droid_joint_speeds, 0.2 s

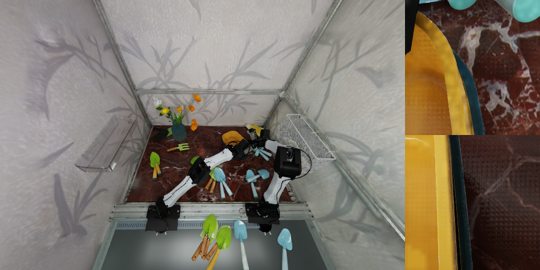R joints -7 113 73 -14 -30 -20, 488 -307 80, 59 39 -70, 39 -90 -17, 31. L joints -57 152 141 -35 1 16, 368 -260 92, 37 -59 -71, -92 -35 -19, 34. Camera -128 79 895, 65 -2 -76, -1 -100 1

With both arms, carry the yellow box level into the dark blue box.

[0.00, -0.01, 0.00, -0.01, 0.01, 0.02, 0.66, 0.00, -0.01, -0.01, 0.00, 0.00, 0.00, 0.62]
